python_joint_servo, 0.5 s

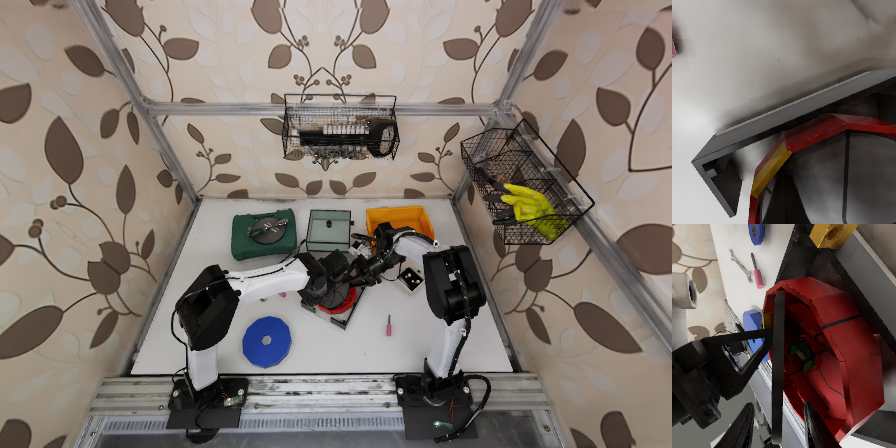R joints 15 111 72 -55 -58 3, 283 -79 100, -26 81 -53, 3 -54 -84, 37. L joints -53 111 79 -50 -13 -92, 266 16 59, 25 2 -97, 63 -76 15, 0. Camera -121 -35 885, 63 -1 -78, -1 -100 0
right.servo_j([0.262, 1.931, 1.265, -0.968, -1.013, 0.056])
right.gripper.move(0.037)
left.servo_j([-0.928, 1.933, 1.383, -0.870, -0.221, -1.605])
left.gripper.move(0.000)

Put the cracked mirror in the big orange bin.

right.servo_j([0.269, 1.931, 1.255, -0.919, -1.013, 0.102])
right.gripper.move(0.028)
